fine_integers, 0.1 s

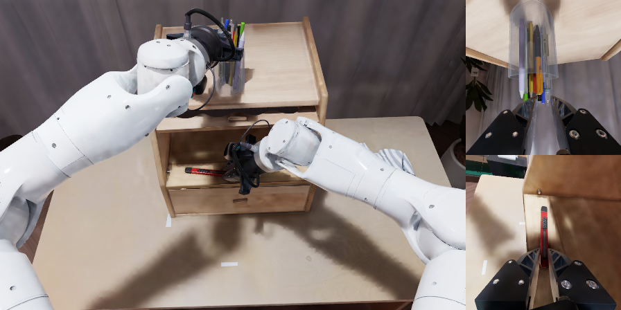R 531 29 180, 21 60 -77, 98 -11 18, 13. L 661 36 509, 89 -30 -33, 32 95 0, 19. Camera 9 -3 983, 58 2 -81, 0 -100 -3
53103,2900,18020,-19581,-18555,-8560,1256,66072,3591,50859,3112,18920,-2160,1901

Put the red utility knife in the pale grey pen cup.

51881,2861,18881,-19577,-18546,-8541,264,65408,3867,51918,2917,19068,-2283,1818
